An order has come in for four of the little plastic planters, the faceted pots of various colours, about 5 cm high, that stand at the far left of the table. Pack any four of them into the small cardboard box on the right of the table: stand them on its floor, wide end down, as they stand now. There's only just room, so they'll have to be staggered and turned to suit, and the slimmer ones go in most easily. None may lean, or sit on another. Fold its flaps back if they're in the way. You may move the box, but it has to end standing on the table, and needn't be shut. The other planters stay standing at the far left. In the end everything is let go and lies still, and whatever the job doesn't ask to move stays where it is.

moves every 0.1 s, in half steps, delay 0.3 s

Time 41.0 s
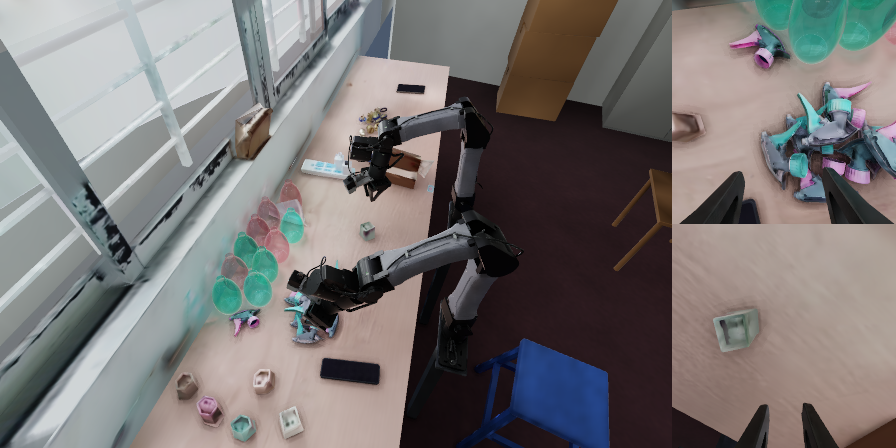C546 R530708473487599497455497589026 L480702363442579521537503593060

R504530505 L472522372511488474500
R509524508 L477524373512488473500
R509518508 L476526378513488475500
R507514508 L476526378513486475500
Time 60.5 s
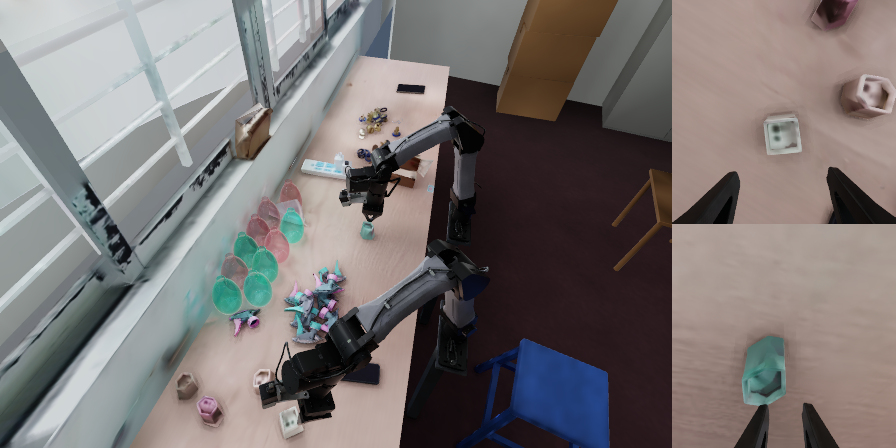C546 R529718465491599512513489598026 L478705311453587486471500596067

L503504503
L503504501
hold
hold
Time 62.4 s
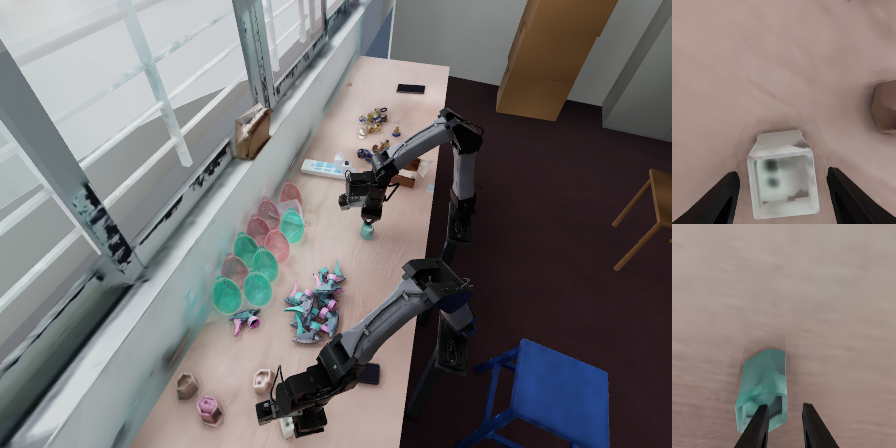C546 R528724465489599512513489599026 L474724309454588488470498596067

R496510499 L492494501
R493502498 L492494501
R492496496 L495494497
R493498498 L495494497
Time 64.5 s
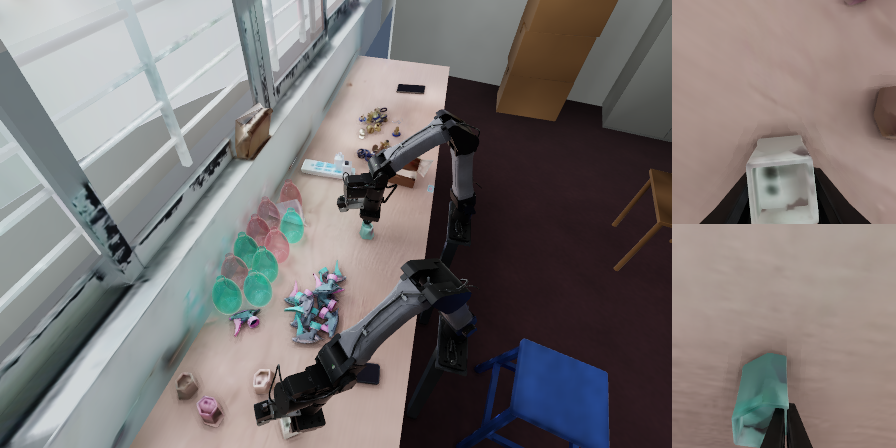C546 R527725465490599512513489599003 L472724308454588486470499595043

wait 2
R506488500 L510490505503500497490
R509474501501502497498 L518482509506500492490
R524446524501522497498 L527450512507500489490
R542420546501542496498 L535420516507500489490
R571396585499574496498 L535390516506500492490
R591380610499596498498 L534366514503500497490
R606378622499612498498 L522372537499508503490
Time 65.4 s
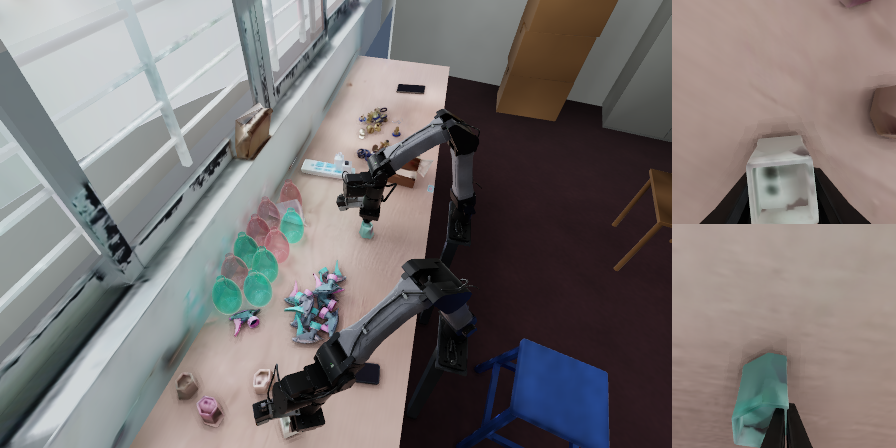C546 R527723466491599513516489598003 L473721308455589487470499595042

R612388622499618496498 L518392564499516503490
R623414623498626492498 L517440606500528500490
R631432622497634490498 L509474634500536500490
R634454623496638493498 L514496649501540497490
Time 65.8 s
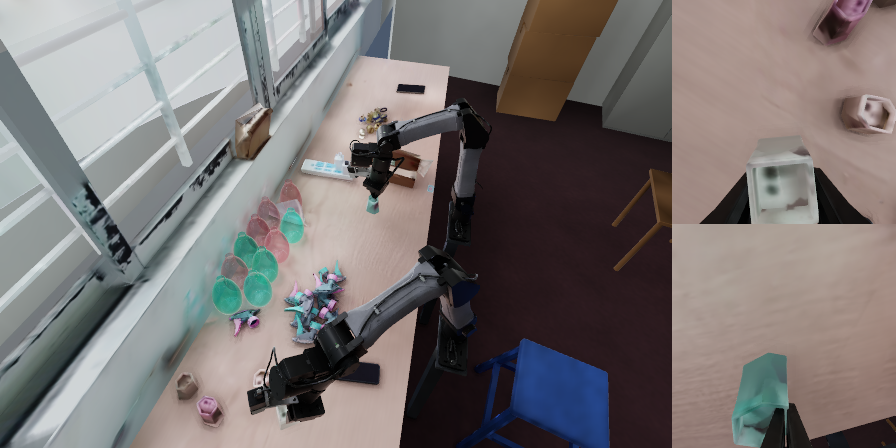C546 R535707485495599514559491580003 L473703310453587486471499596042

R624466620497638497498 L519510651503540497490
R619474618497636499498 L512508645502538499490
R612476616497632499498 L510504644503538501490
R598484605496616499498 L507498634501538504490
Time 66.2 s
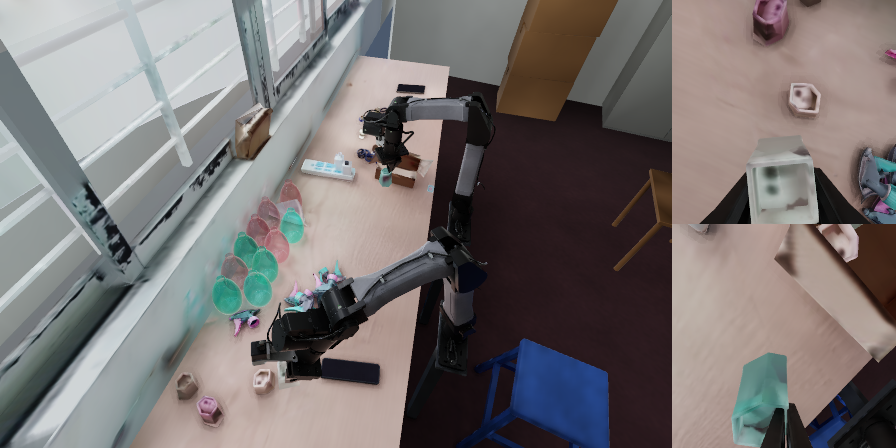C546 R552700511506599512597491524003 L472699330451587494487500599042

R584496593492602496498 L508498623501534504490
R559508553490566495498 L510498591501526504490
R538514521490540495498 L512496563501520504490
R522508491492518494498 L513492529503510503490
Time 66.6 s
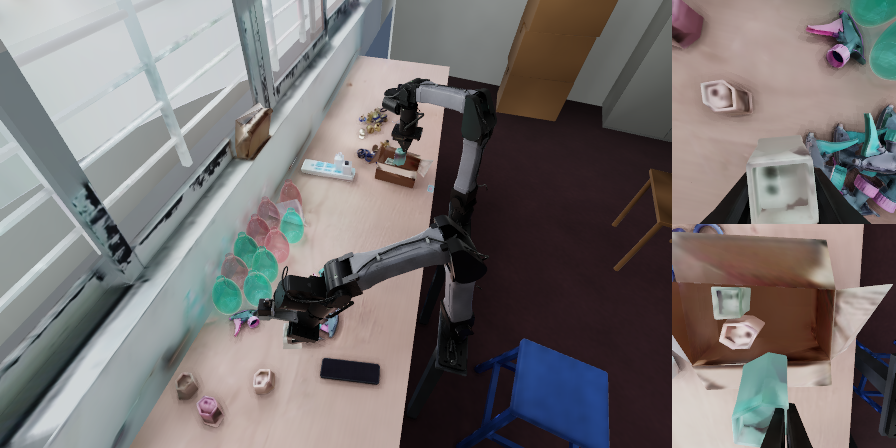C546 R569697535509599508590495457003 L472701353453588504508499600042

R512502484492510496498 L512490513501506504490
R509500482492506496498 L513490507501504504490
R509500482492506496498 L513490507501504504490
R509500482494506495498 L513490507503504503490
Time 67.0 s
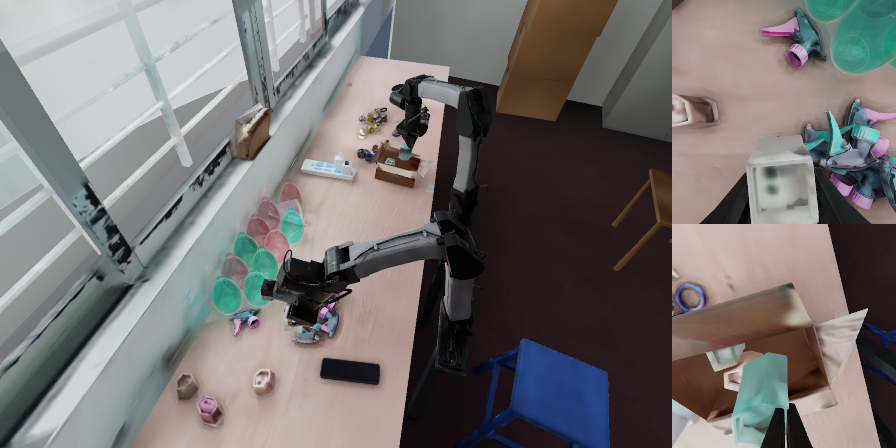C546 R574698542511599504579494439003 L472702363454588508516499599042

R509500482494504495498 L513490507503504503490
R509500482494504495498 L511490507503504503490
R510500484494502495498 L506494506
R508500487495502497498 L504500505
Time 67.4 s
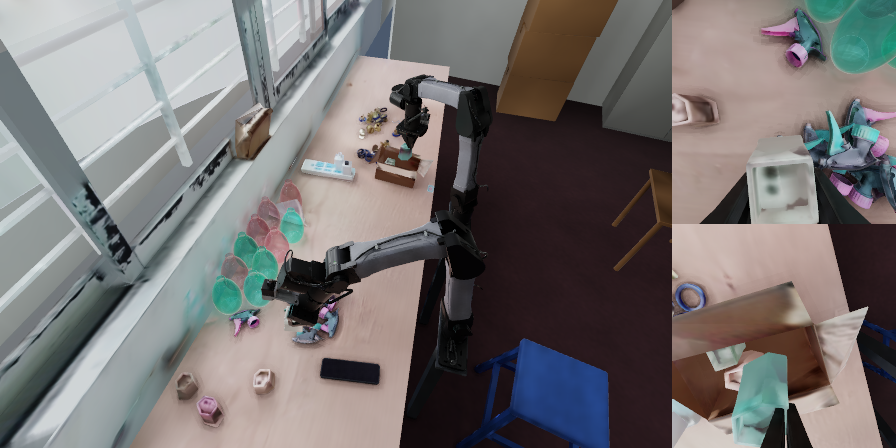C546 R574698542511599504579494438003 L473702363453588508516499599042

R506500492 L501502504
R503500495
hold
hold
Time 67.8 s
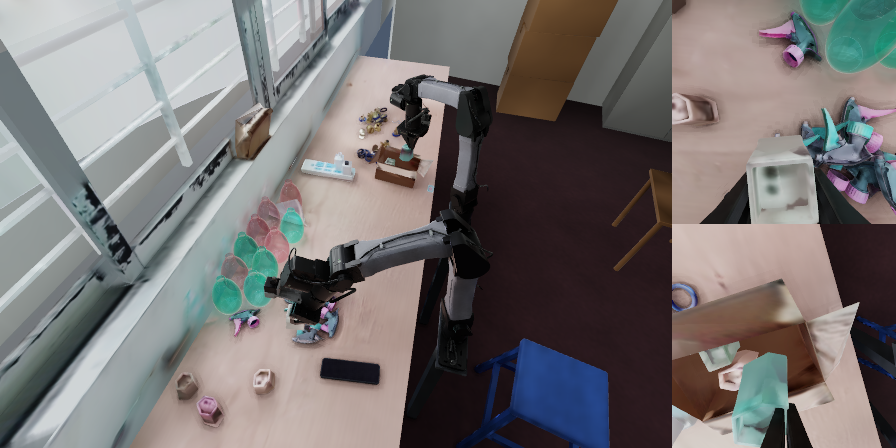C546 R575698541512599502577492437003 L474701364452587509518499598042

hold
hold
R495512510504492505498 L505502509498502501490
R490522522507486510498 L510502518498504501490
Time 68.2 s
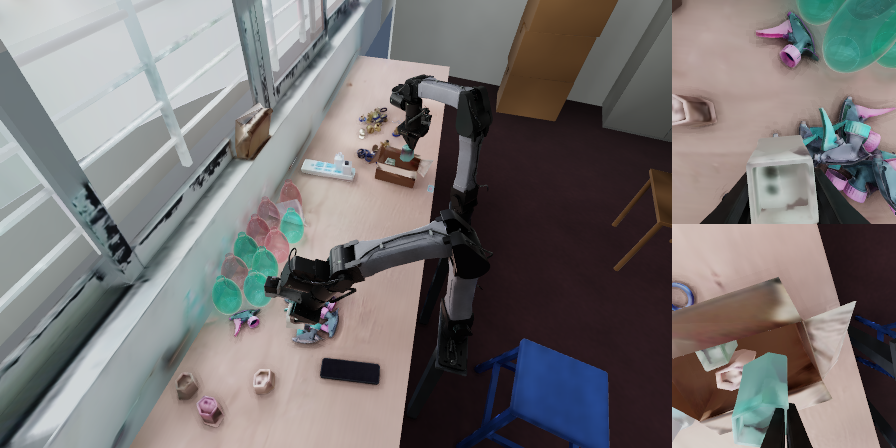C546 R575698540512599501577491437003 L474701364452587510518498598042

R487546525509488510498 L526504550498512501490
R484558535514494512498 L539500576499516503490
R483568533514496510498 L557500606499522503490
R482570535516496512498 L566502622499524503490
R485568532514496510498 L570504629498526501490
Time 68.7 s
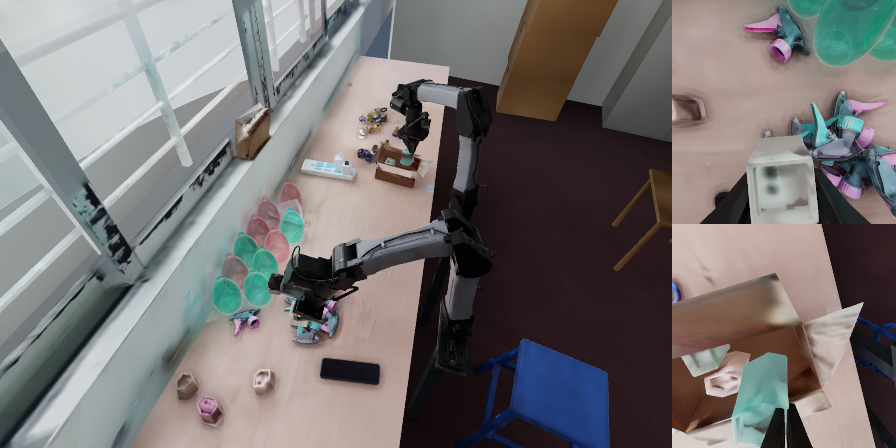C546 R576704539513599498579489439003 L477702369454588512522498597042

R486568528511496507498 L570508627496524501490
R488550527508496506498 L568510623496522501490
R489538525506496505498 L570512621496520501490
R489524525506496505498 L568510621496518501490
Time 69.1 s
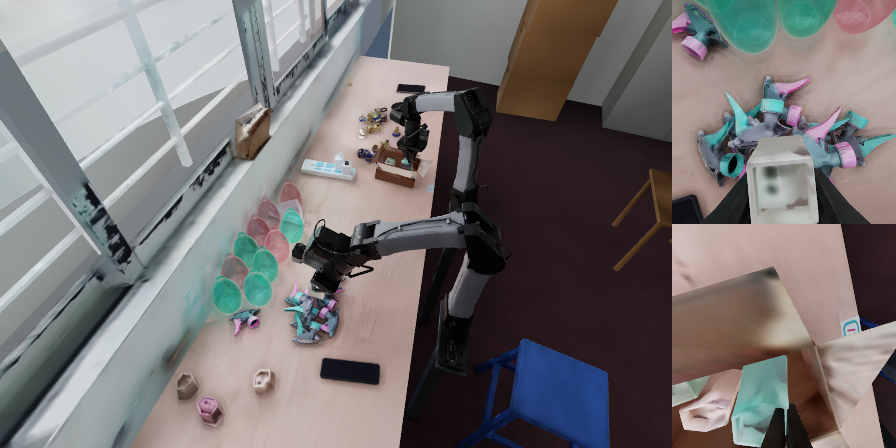C546 R576715539512599499579490439003 L489703392457587523542497591042

R489518525506496505498 L566510622497518503490
R487516525505496503498 L566510622495520504490
R485516526505496503498 L566514622494520502490
R480514529505496503498 L562520623494520500490
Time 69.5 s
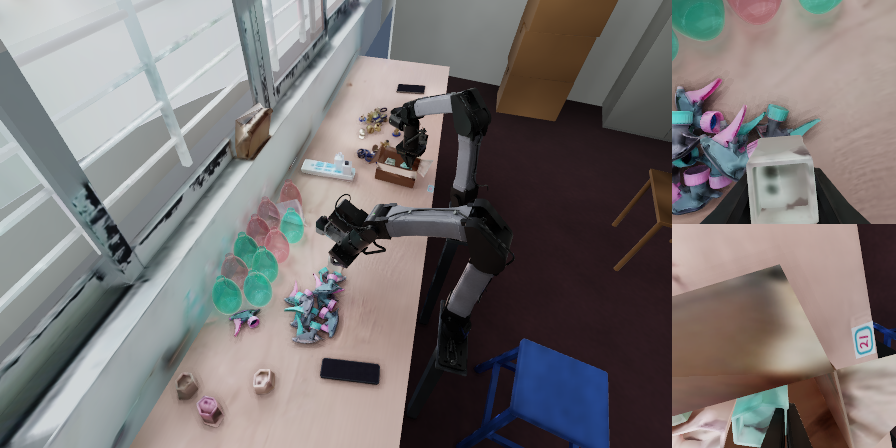C546 R576720539512599499579490439003 L503705415464588531560497580042

R475508533508496504498 L558522629494520502490
R468504539508496506498 L547514630497520505490
R463498543511496507498 L541510630500518506490
R459500544511496507498 L527524617502514508490
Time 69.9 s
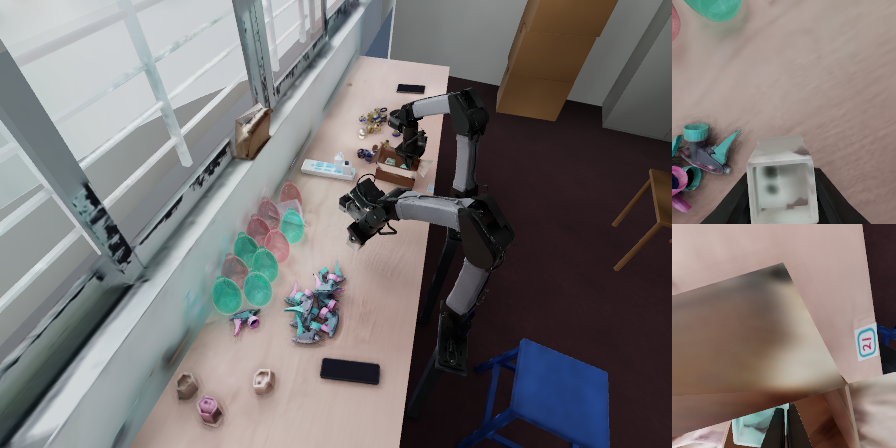C546 R576722539513599497578488439003 L518707437471588537575496566042

R460502540511496507498 L517540606505510509490
R466508532508496506498 L503568564502502508490
R471510528508496506498 L491584537501496508490
R475506527508498506498 L483580512498492507490
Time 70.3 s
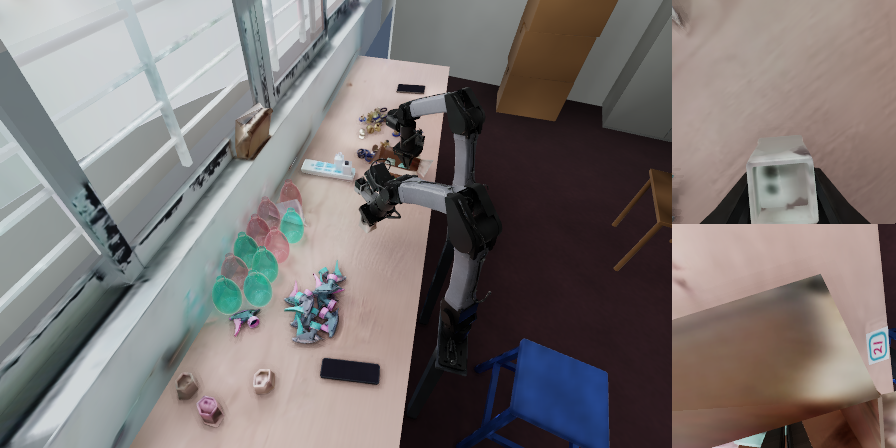C546 R574723542513599497579488439003 L529709457478588543585496553042

R475502527511498507498 L487578498493492504490
R475502527511498507498 L490564495492492502490
R475502527511498507498 L491554492490492503490
R475502527511498507498 L491544492492492502490
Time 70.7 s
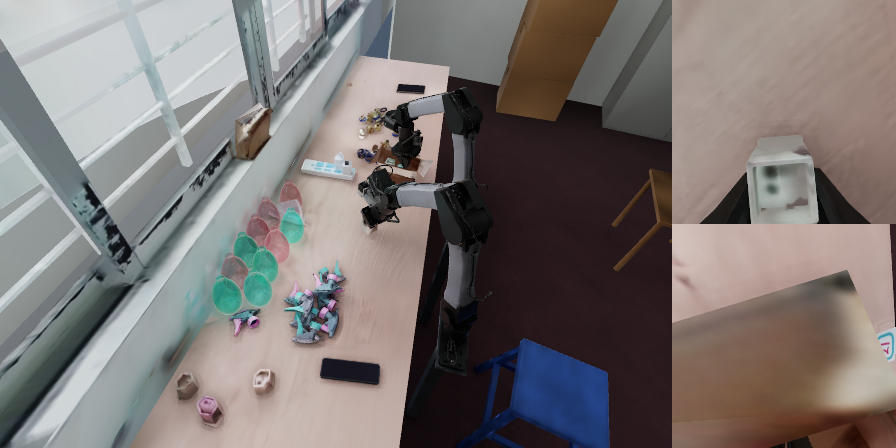C546 R573724542513599497579487440003 L530719463478587544587496550042

R475502527511498507498 L491538492490492501490
R479502526508498506498 L491532492492492501490
R485502519506498505498 L491528492492492502490
R491500511 L492526494492492502490
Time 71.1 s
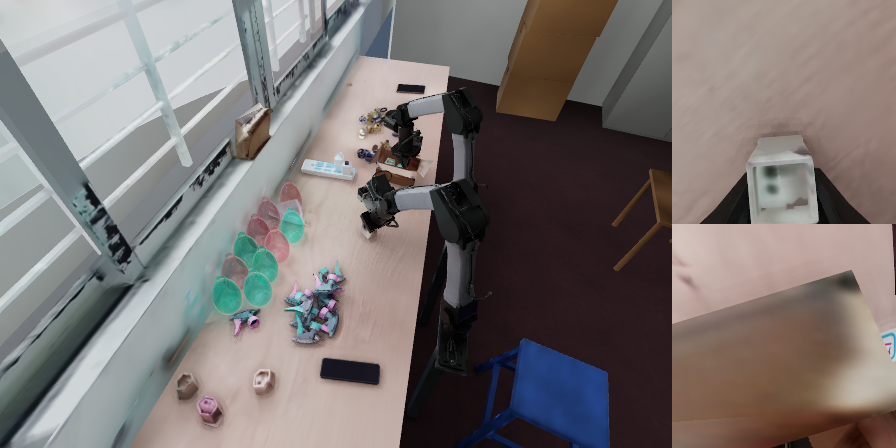C546 R572724543513599498579489440003 L530724463478587544587496550042

R497500505 L491528492492492502490
L493526492492494501490
L496516495494496502490
L497506499
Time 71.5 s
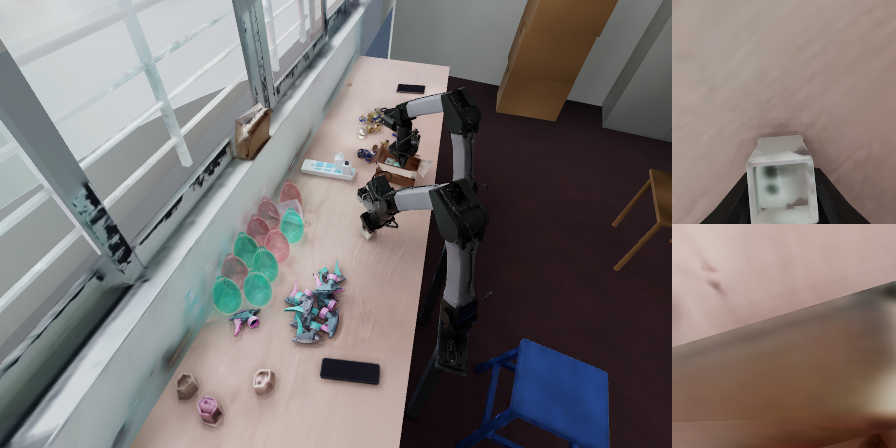C546 R570724546510599501580492440003 L530725463478587543586497551042

L499506498
L499506498
L499504498
L499504498
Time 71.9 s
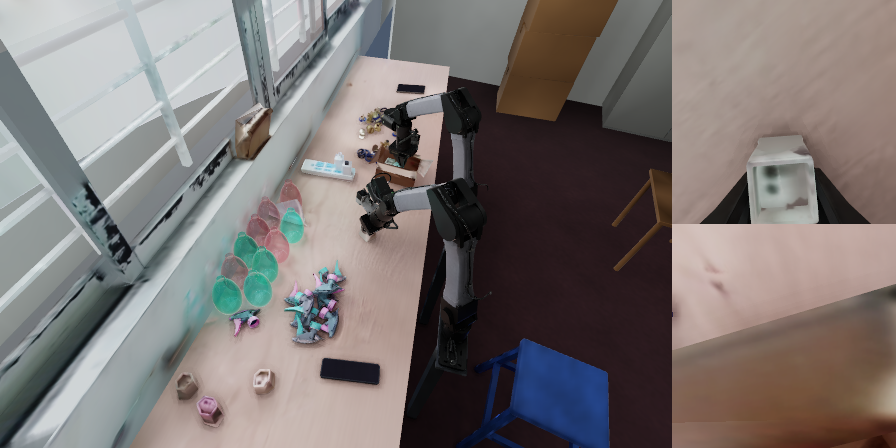C546 R570724546510599501580493440003 L529727462476588541585499552042

L499504498
L499504498
L499504498
R501500497500500500519 L499504498497500499522
R501500497500500500519 L499504498497500499522
R501500497500500500514 L499502498499500498516
L501486502
L499482503
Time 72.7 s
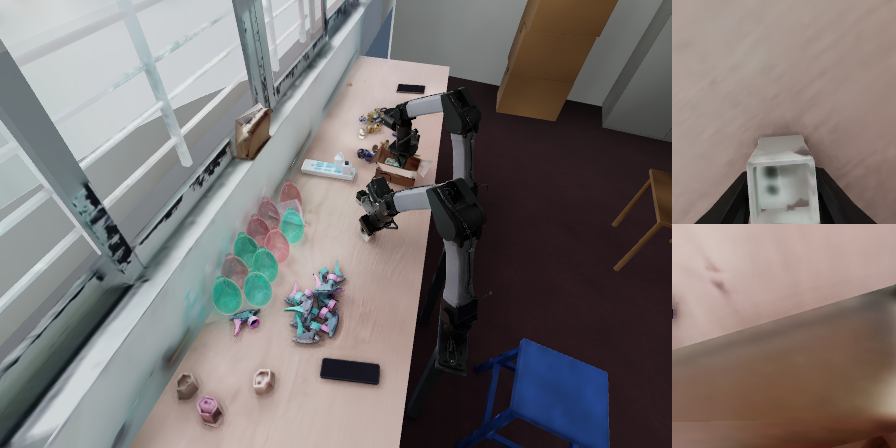C546 R570724546510599501580493440014 L529728462476589540585499553054

L499482503
L506476492499500498500
L514470483497500497500
R503490497 L519438473
R505482496499500498500 L521410468499502498500
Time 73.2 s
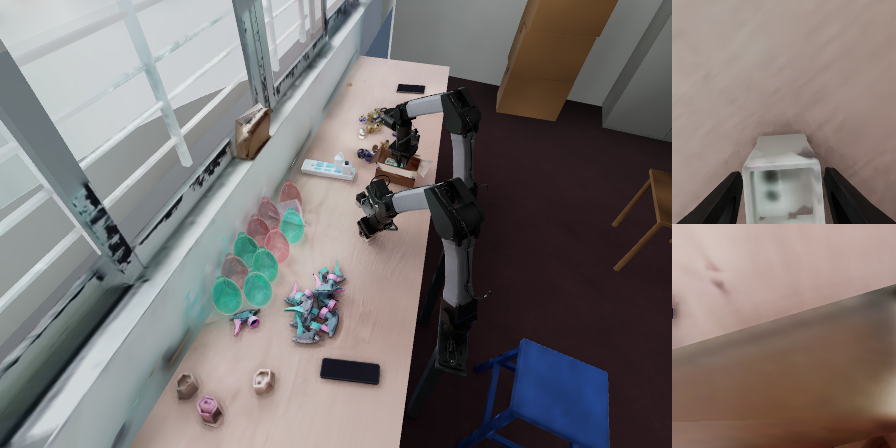C546 R570724546510600501580493440021 L529730461477589538585500553062

R505466494 L511400450504502501500
R506452494497500497500 L503404436508502504500
R508420491 L491428400508502504500
R509394489 L480458364503500501500
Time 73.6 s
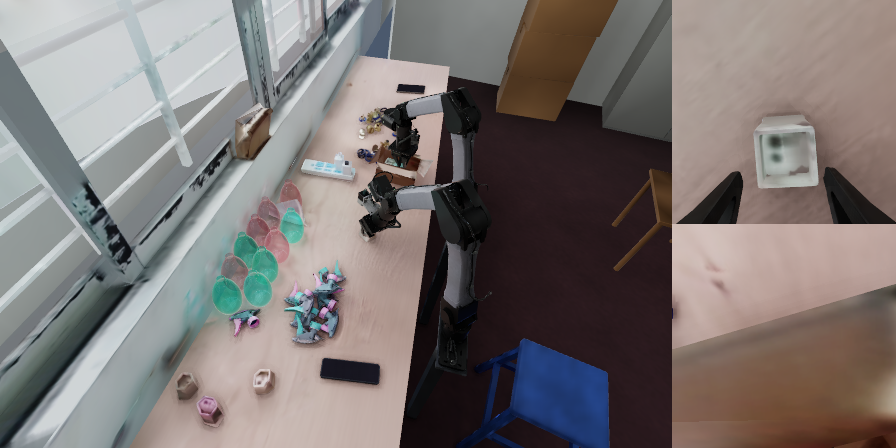C546 R570724546510600501580493440021 L531722458477590537585500553062

R499378456497488497500 L479478341501500497500
R488370424497476497500 L484480344503502497500
R463404382500456500500 L488476351506504498500
R443440361505444503500 L489472359508506498500
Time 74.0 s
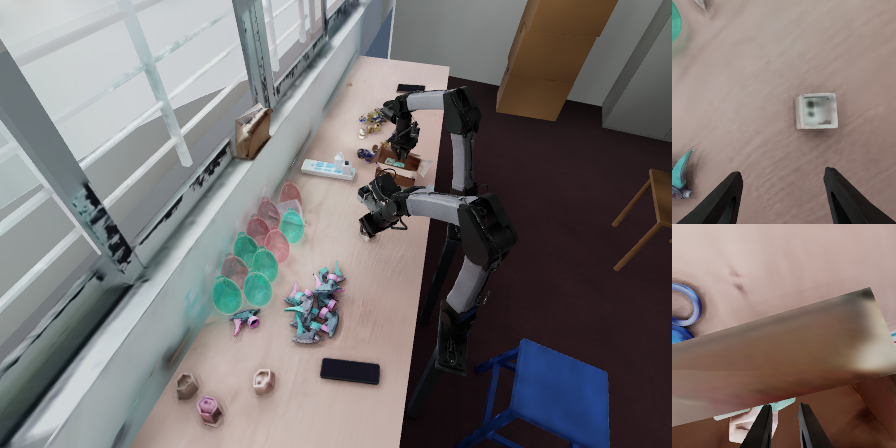C546 R568715548509600502580494440021 L527708442471586542582501557062

R438476345503438503505 L491478379508504498500
R444498342502438499505 L494484395508504498500
R440508351503440503500 L503494430505504496500
R434510357504440507500 L506498452505502496500
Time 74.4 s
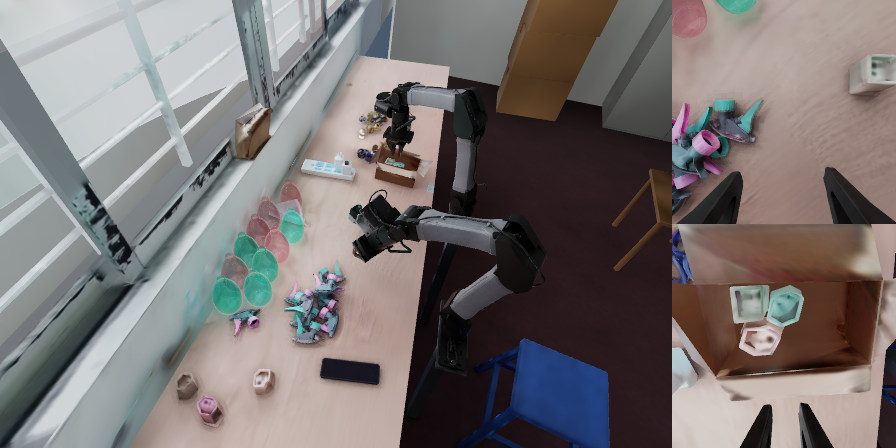C546 R558701532505600507592498462022 L519702416464584542577501564062

R427512362506440511500 L513504481505506496500
R423512363504440513500 L515506495505506496500
R423518363504440513500 L518506503505508494500
R425526364504440511500 L518508503505508494500
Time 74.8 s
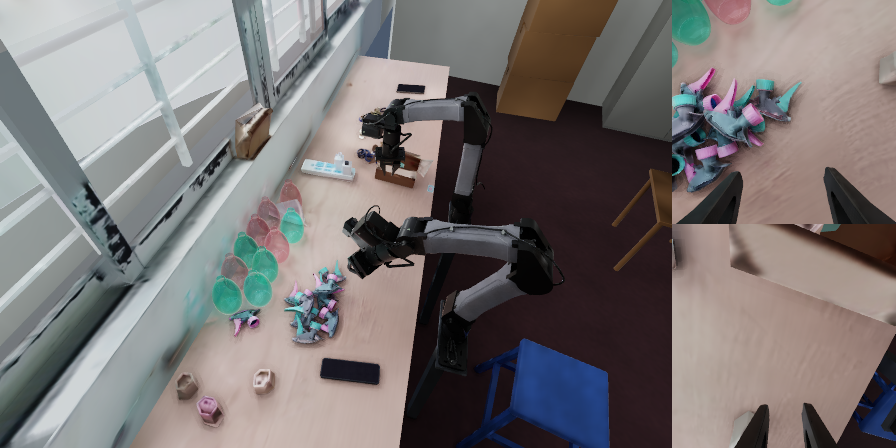C546 R547704504504600508600496499026 L515699403461582541574501568063

R424534365502440508500 L518508503505508494500
R418538367502440508500 L516506503505506496500
R421536389502450512500 L515506501503504497500
R427536408500460515500 L511504501
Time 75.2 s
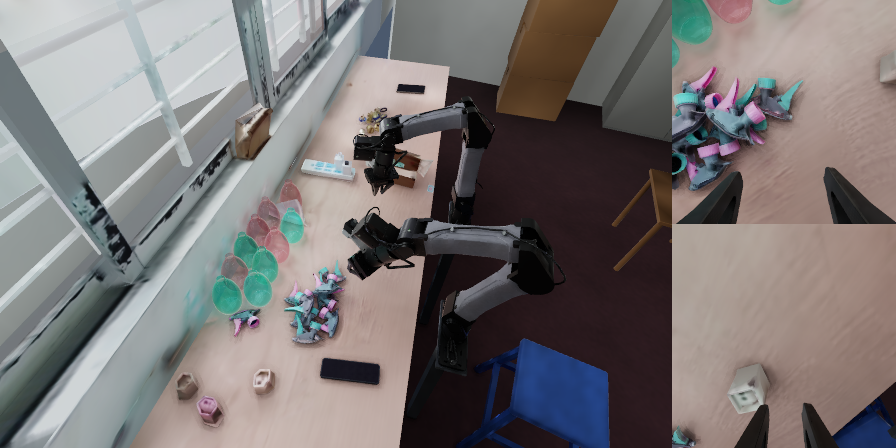C546 R535706479496600509594501535026 L516699403461582542574501567063

R455536451499480511500 L504500501
R475534481500492506500
R486520496
R496516499
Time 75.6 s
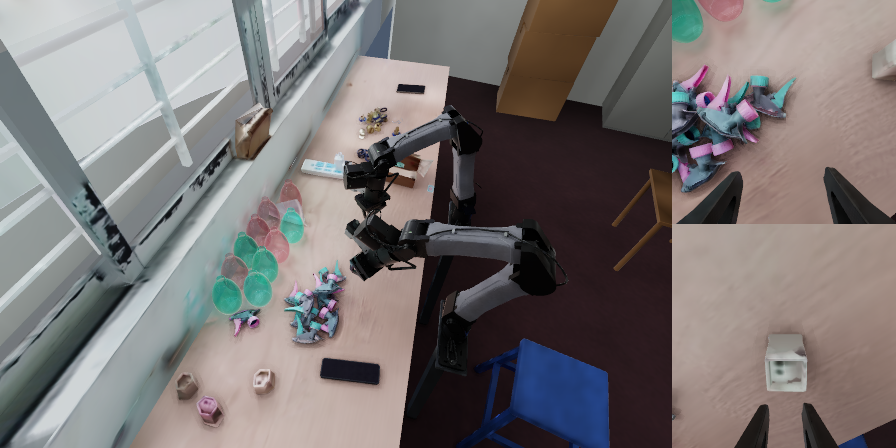C546 R527714461493599508581501559026 L518699403463582544576499565063

R498512501
R498512501
R501512502
R501512502
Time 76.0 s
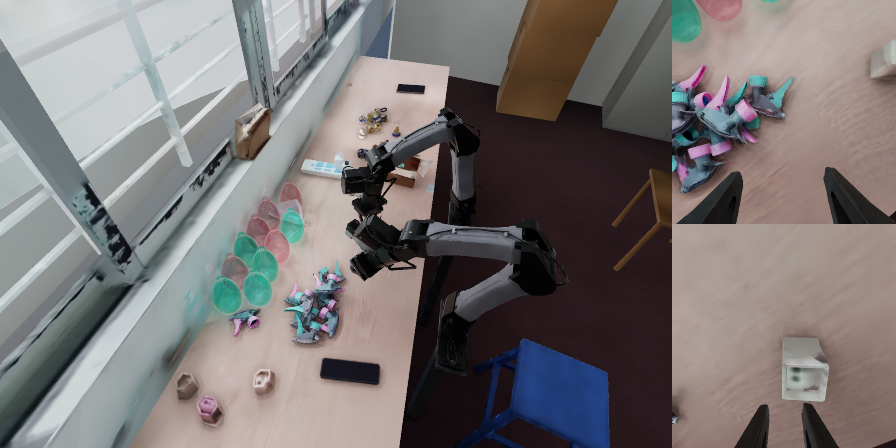C546 R524716459490599507580504560026 L518699403464582544576499565063

R501510502
R501506502
R501504502
hold
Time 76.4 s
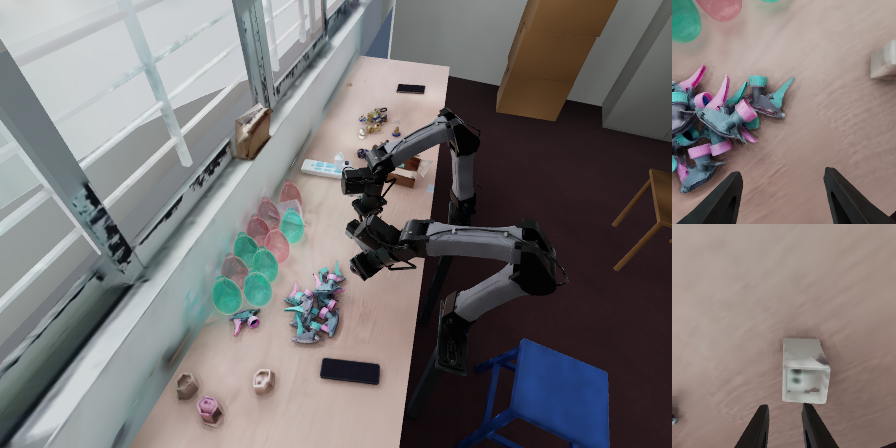C546 R524717459490599507580504560026 L518699403464582544576499565063

hold
hold
R498508501500504500500
R496514501501506502500
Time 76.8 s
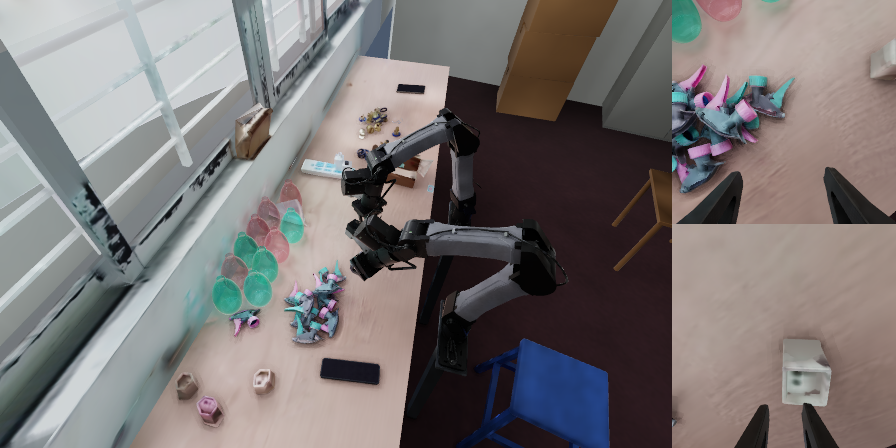C546 R524718459490599507580504560026 L518699403464582544576499565063

R498524501501506502500
R498526501501506502500
R496526501501506502500
R494524500501506504500
R494520500501506502500
R494516500501506502500
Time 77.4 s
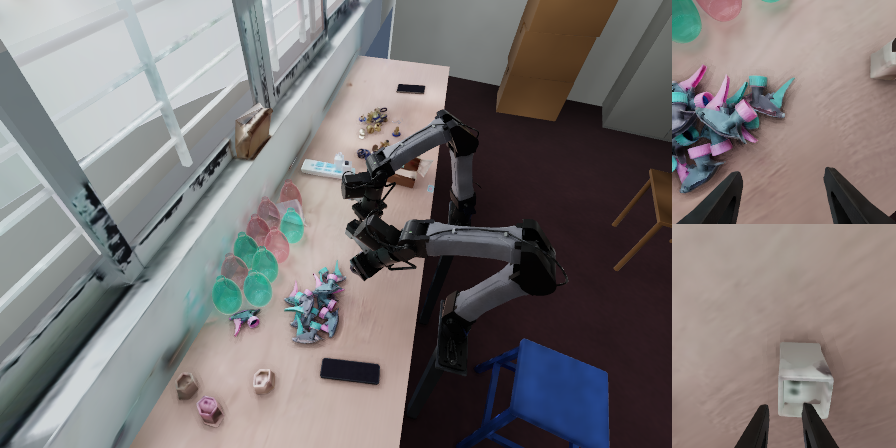C546 R525722459491599507580503560026 L518699403464582544576499565063

R492510501501506502500
R494504502501506502500
R496500501501506502500
R498498501501506502500
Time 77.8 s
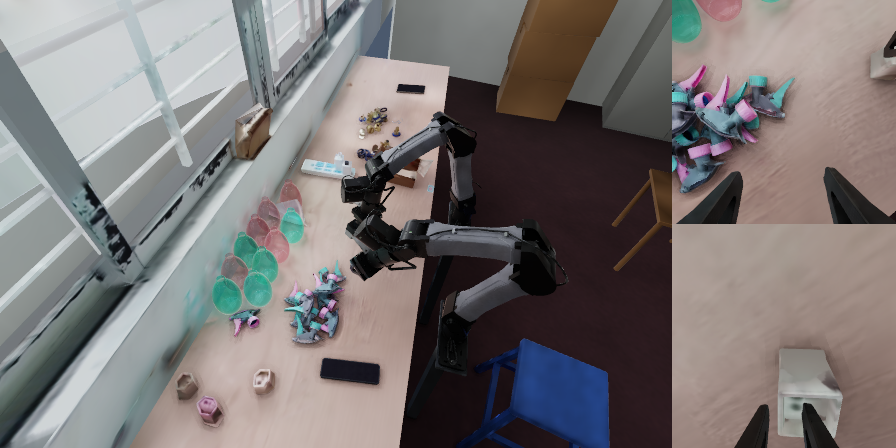C546 R525725459491599507580503560026 L518699403464582544576499565063

R498498501501506502500
R499498503500506500474
R501498502500504500474
R501498502500504500492
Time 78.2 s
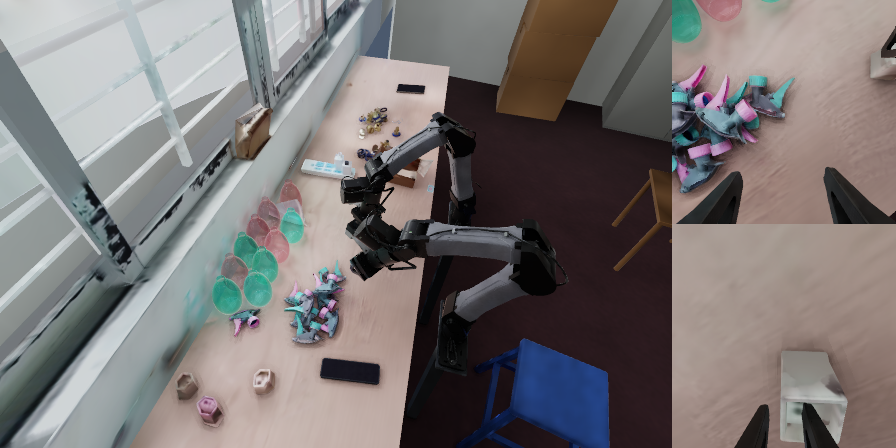C546 R524726459491599507580503560026 L518699403464582544576499565063

hold
hold
hold
hold
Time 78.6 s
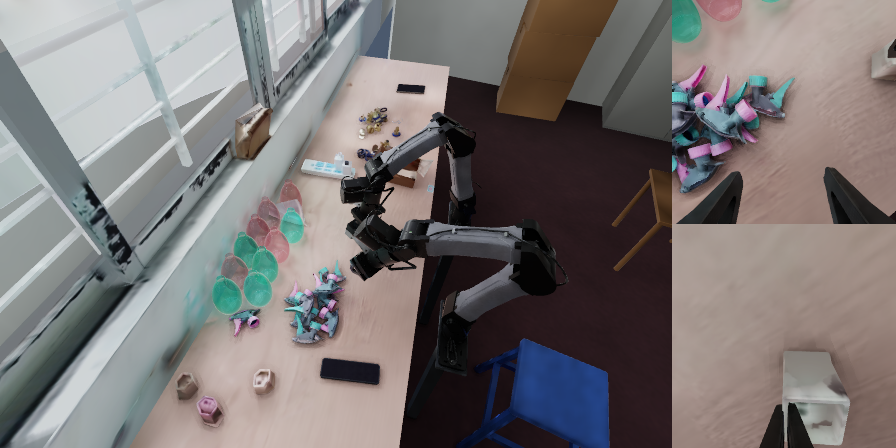C546 R524726459491599507581503559004 L518699403464582544576499565063

hold
R503486501
R504474501501500497497
R517448520501506497497
R527424538501512497497
R546400572500526500497
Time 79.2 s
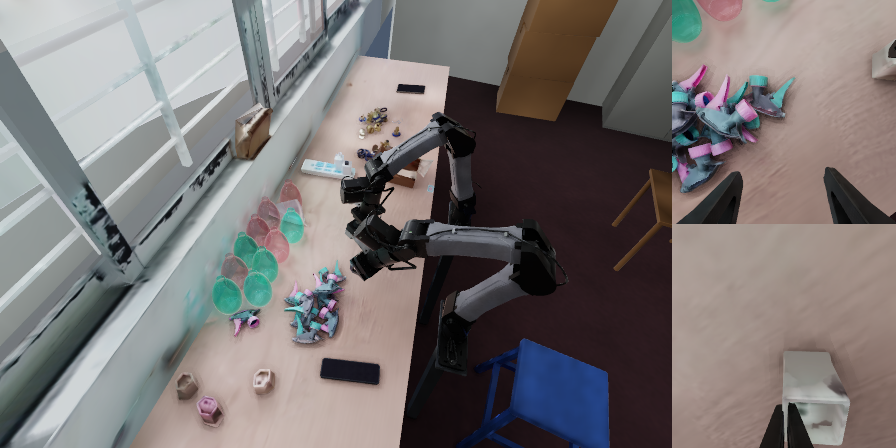C546 R524726459491599507581503558004 L518699403463582544576499565063

R559380601501536504497
R573374617499542504497
R584384620501542502497
R593406622499542498497
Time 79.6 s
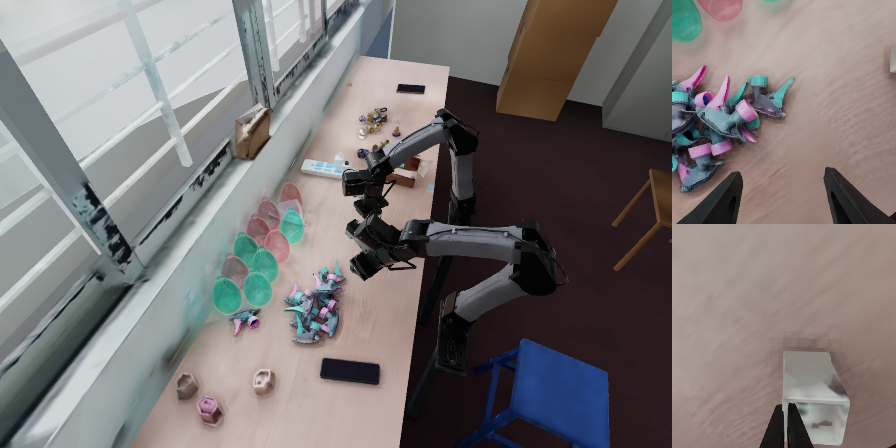C546 R528719466494600508586501551004 L518699403463582544576499565063

R595418621499542496497
R596436623499542498497
R594446623497538499497
R592460624499536503497
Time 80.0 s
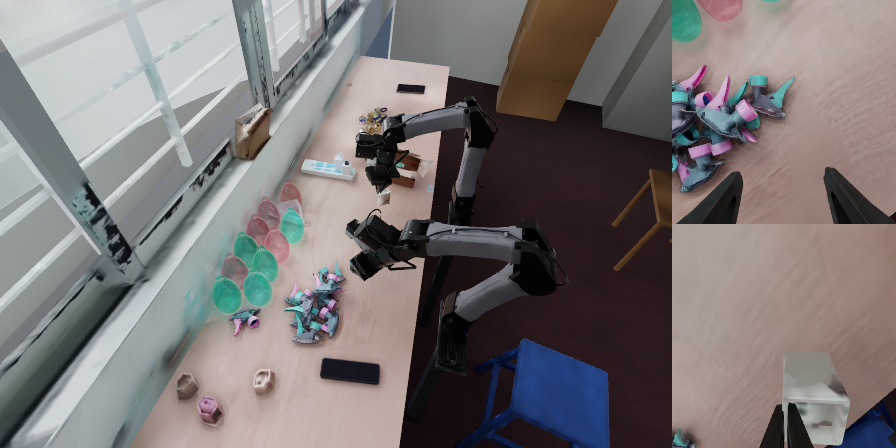C546 R539704488494599510596503526004 L518699403463582544576499565063

R590470625499536503497
R586474620499536504497
R584476618497538505497
R569476606500534506497
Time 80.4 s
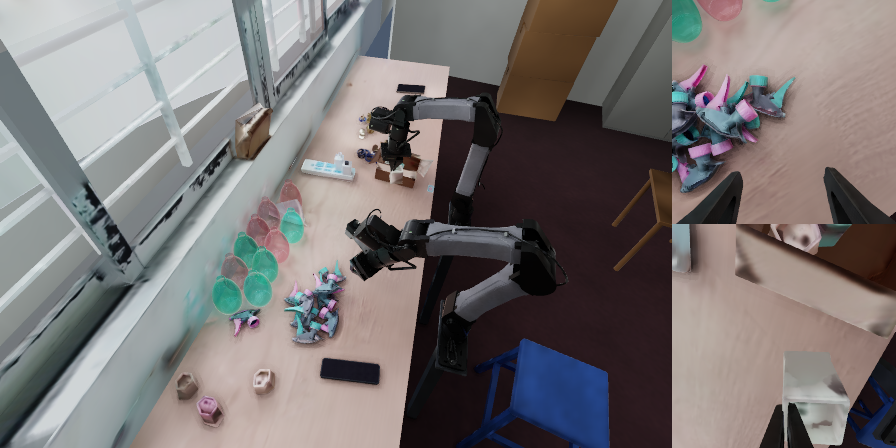C546 R553699512498599511600502496004 L518699403463582544576499565063

R554482596500528506497
R531496557497514503497
R513504529495504504497
R499500509497498505497
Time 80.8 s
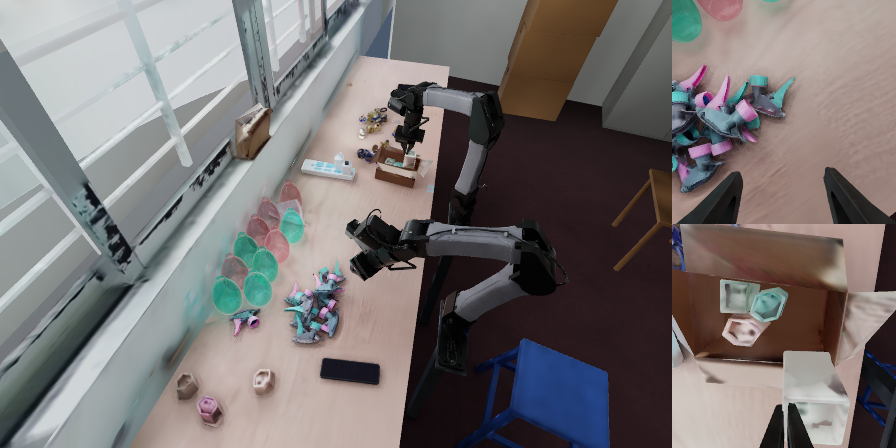C546 R569698534501599512595503468004 L518699403463582544576499565063

R491494505500494506497
R490492503501494508497
R490492503501494508497
R490492503501494508497
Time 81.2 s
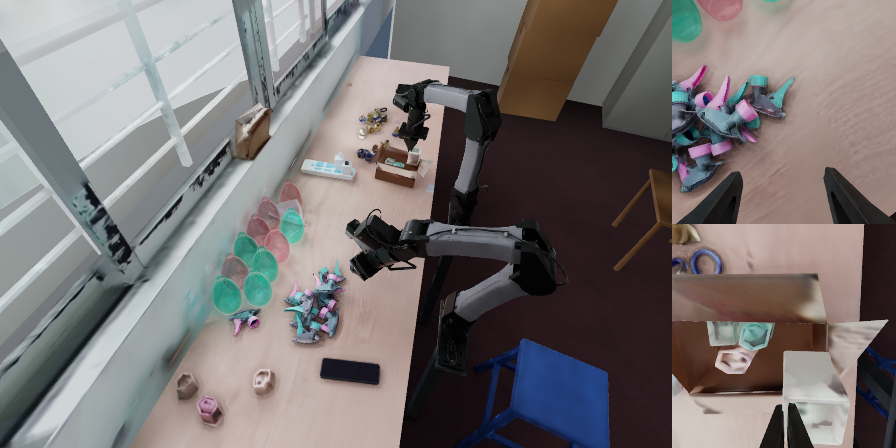C546 R573699539503599510592501461004 L518699403463582544576499565063

R490492503500494506497
R490492503502496506497
R491492505502498506497
R493492504
R495492506
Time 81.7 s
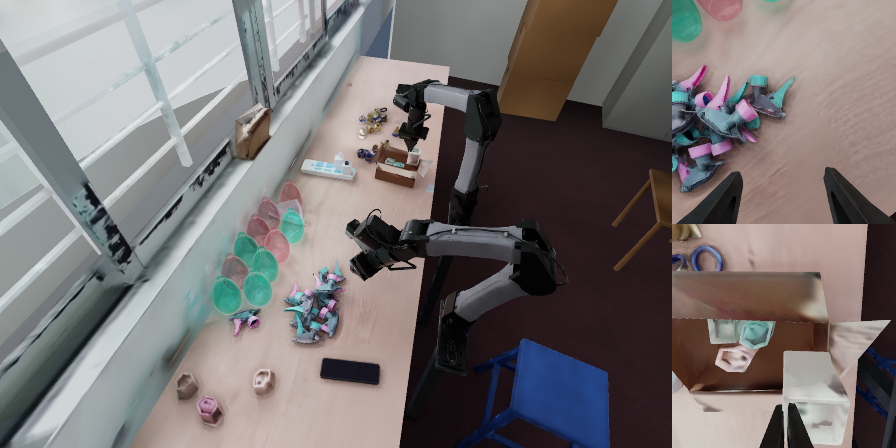C546 R573699539502600509593502463004 L518699403463582544576499565063

R497492505
R499494504
R499496503
hold
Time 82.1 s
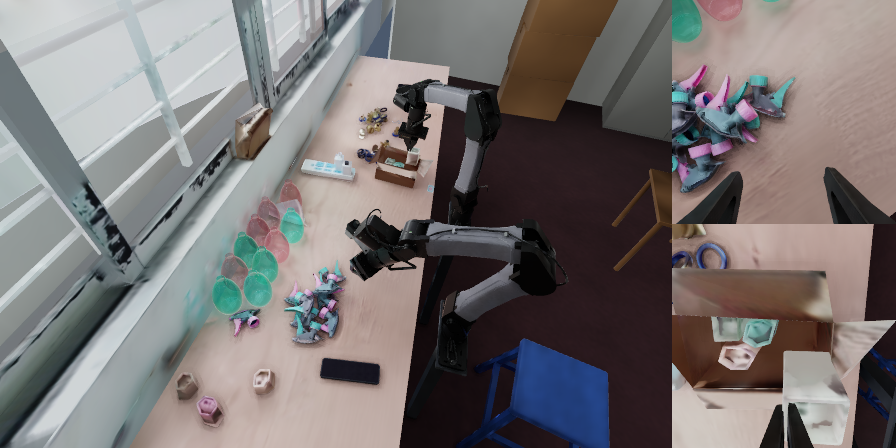C546 R572699539501600509593503463004 L518699403463582544576499565063

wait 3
R495510504506494498497
R488520510510488499497
R491536505508490499497
R499550496503494497497
R505550488501496496497
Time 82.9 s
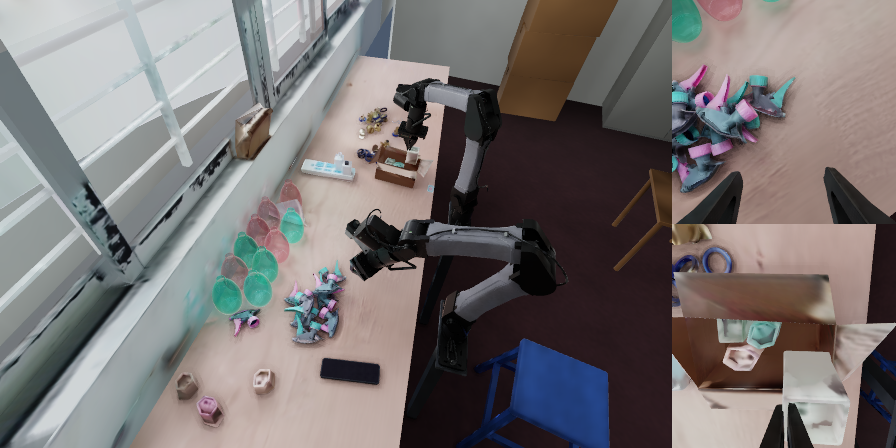C546 R571699540499599511593505464004 L518699403463582544576499565063

R504542486503496495497
R504540486503496497497
R504538486503496497497
R503540491506496498497
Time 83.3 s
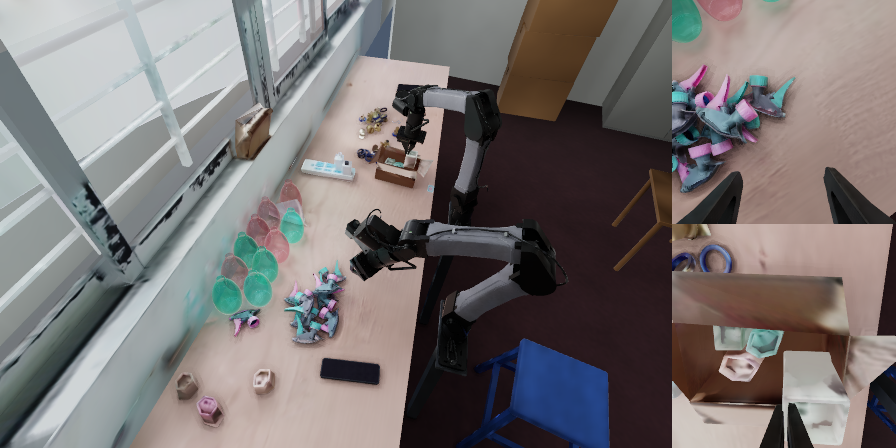C546 R571705540499599512594505465004 L518699403463582544576499565063

R501544496506496498497
R501552497506496498497
R500556500
R501560497503498495497
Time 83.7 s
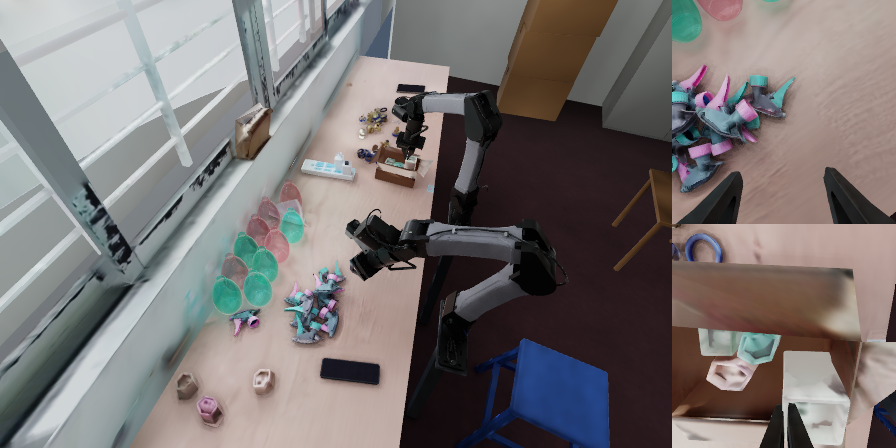C546 R571710539499599512594505466004 L518699403463582544576499565063

R505562496500498494497
R506558494498498492497
R511556488495498491497
R512548484494498489497
